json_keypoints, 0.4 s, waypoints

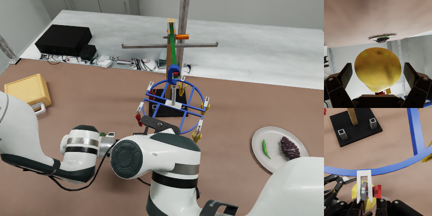R 398 29 209, 44 -11 -89, -24 -97 0, 20. L 407 49 128, 17 -94 -30, 98 14 13, 88. Camera 147 -15 839, 56 9 -82, 15 -99 0
{"right": {"points": [344.6, 41.9, 316.1, 402.8, 47.8, 209.4, 393.1, 9.3, 209.5]}, "left": {"points": [386.5, 162.0, 163.9, 460.3, 56.8, 135.3, 354.3, 41.7, 121.4]}}

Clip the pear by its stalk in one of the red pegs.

{"right": {"points": [345.1, 42.2, 315.6, 400.2, 38.6, 208.5, 395.4, 19.0, 208.6]}, "left": {"points": [382.5, 178.5, 169.5, 456.8, 73.3, 141.8, 350.5, 58.3, 126.3]}}
